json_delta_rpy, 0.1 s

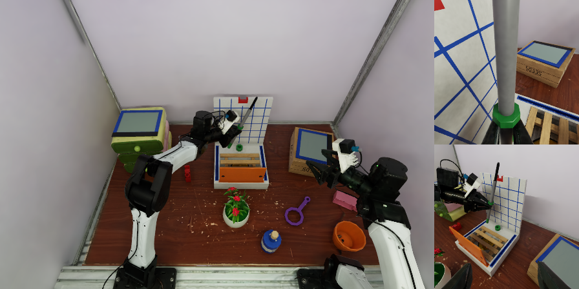R 299 -253 305, 79 57 -22, 58 -81 -1, 68. L 511 -15 206, 48 -83 -28, -88 -46 -13, 14. Camera -117 54 883, 63 2 -78, 1 -100 -1

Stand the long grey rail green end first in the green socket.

{"left": {"position": {"x": 4.8, "y": -3.2, "z": -1.2}, "rotation": {"roll": -3.7, "pitch": 0.6, "yaw": 0.2}, "grip": 0.00}}
